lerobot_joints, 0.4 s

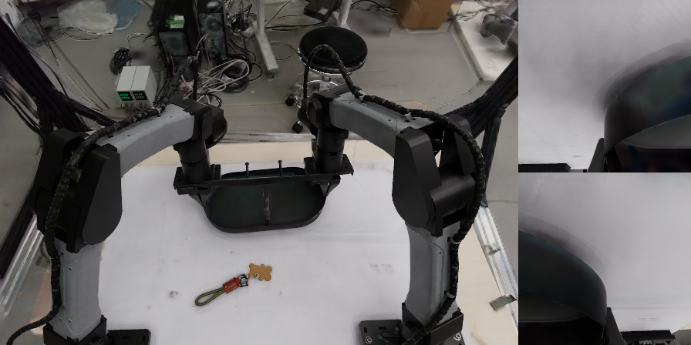R joints 21 124 97 -79 -4 18, 316 -177 52, -29 -5 -95, 6 -100 3, 3. L joints -28 126 98 -77 9 -29, 301 116 46, -30 -2 -95, 3 -100 1, 3. Camera -24 -6 706, 52 -2 -85, -3 -100 0
{"right_j1.pos": 21.0, "right_j2.pos": 124.1, "right_j3.pos": 96.6, "right_j4.pos": -79.3, "right_j5.pos": -3.5, "right_j6.pos": 17.8, "right_grip.pos": 3, "left_j1.pos": -28.3, "left_j2.pos": 125.8, "left_j3.pos": 98.0, "left_j4.pos": -77.1, "left_j5.pos": 9.4, "left_j6.pos": -29.0, "left_grip.pos": 3}

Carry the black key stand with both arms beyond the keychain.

{"right_j1.pos": 24.6, "right_j2.pos": 125.7, "right_j3.pos": 96.3, "right_j4.pos": -76.8, "right_j5.pos": -6.0, "right_j6.pos": 23.6, "right_grip.pos": 0, "left_j1.pos": -24.1, "left_j2.pos": 123.9, "left_j3.pos": 94.1, "left_j4.pos": -75.4, "left_j5.pos": 7.5, "left_j6.pos": -22.9, "left_grip.pos": 0}
